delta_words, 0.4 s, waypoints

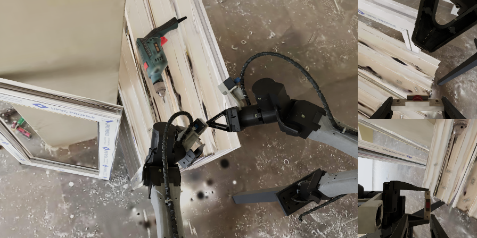R 275 804 242, -77 64 -4, 58 73 37, 30. L 239 868 208, 69 53 50, 65 -15 -74, 63. Camera 1622, 21 94 29, 98 -22 0

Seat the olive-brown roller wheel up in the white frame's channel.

R left 4 down 10 near 1 tipnear 1 tipright 1 close 1 L right 3 up 25 away 1 tipaway 4 cw 2 tipright 2 close 11
